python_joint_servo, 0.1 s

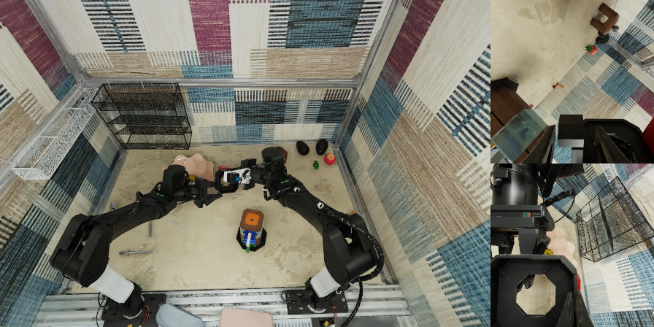R joints 25 88 63 6 -38 -63, 374 -23 250, 42 87 -27, 67 -9 73, 3. L joints -26 92 54 8 40 -105, 347 22 165, 31 -87 -39, 66 -9 74, 38. Camera -132 -73 893, 64 -1 -77, -3 -100 -1
right.servo_j([0.432, 1.542, 1.101, 0.100, -0.667, -1.099])
right.gripper.move(0.003)
left.servo_j([-0.448, 1.605, 0.938, 0.137, 0.706, -1.828])
left.gripper.move(0.038)

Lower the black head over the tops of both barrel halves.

right.gripper.move(0.000)
left.servo_j([-0.455, 1.622, 0.933, 0.155, 0.679, -1.836])
